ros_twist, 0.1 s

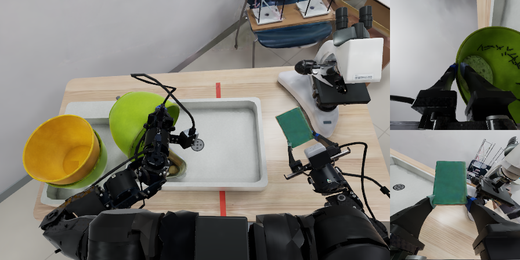R 279 -210 204, 94 28 -21, 34 -89 30, 55. L 339 164 284, 95 7 -31, -32 31 -90, 5. Camera -4 10 864, 43 9 -90, 2 -100 -9

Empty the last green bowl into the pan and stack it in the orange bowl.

right_twist: {linear: {x: 0.000, y: 0.000, z: 0.000}, angular: {x: 0.00, y: 0.00, z: 0.00}}
right_gripper: {position: 0.013}
left_twist: {linear: {x: 0.066, y: 0.026, z: 0.009}, angular: {x: -0.69, y: 0.31, z: 0.14}}
left_gripper: {position: 0.000}
